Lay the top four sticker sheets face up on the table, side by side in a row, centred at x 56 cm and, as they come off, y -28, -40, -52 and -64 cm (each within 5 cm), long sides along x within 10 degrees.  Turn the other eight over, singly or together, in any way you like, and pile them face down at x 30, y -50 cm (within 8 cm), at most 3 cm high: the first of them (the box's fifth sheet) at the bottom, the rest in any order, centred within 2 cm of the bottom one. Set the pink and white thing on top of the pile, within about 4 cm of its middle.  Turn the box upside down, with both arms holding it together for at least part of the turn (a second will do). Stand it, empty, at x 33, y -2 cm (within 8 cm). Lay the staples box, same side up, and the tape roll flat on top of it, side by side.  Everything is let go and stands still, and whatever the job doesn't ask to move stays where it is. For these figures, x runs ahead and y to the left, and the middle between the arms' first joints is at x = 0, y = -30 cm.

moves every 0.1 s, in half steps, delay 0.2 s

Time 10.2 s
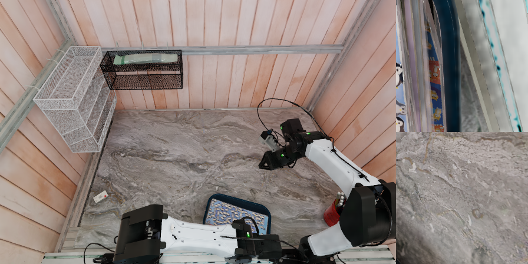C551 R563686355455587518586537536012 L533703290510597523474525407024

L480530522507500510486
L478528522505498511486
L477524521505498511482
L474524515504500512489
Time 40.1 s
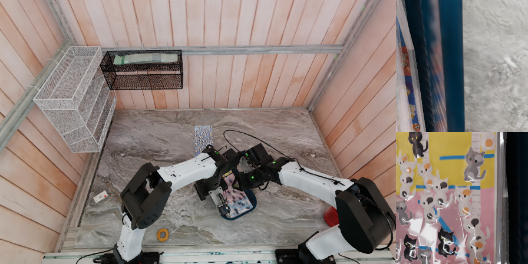C551 R540704344453587517586540533032 L512706335496600498410496457066

R464434482480484566490 L497506499
R470442484482486563486 L494506496
R478452488482490558491 L490506494496500504500
R491472487481492543486 L489504492496500504500
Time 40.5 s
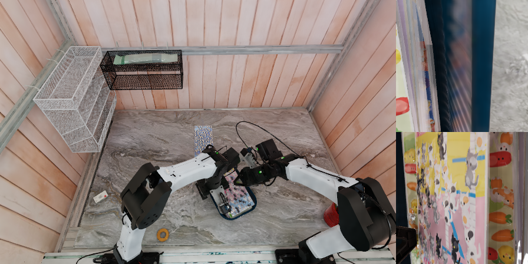C551 R538698344433574508572563528017 L514706337499600501410500457066

R495486482482494531491 L489502492496500504500
R508478485487494518500 L491502491496500504500
R520470490490494512500 L492502493
R524464495493494508500 L495502494
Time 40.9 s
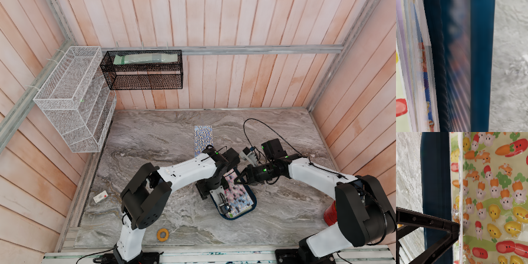C551 R537695343420560502559577523002 L513706336499600500410499457066

R519460502497494508499 L496502497
R512462505499494507499
R507464505502496508499
R506466508502498508499
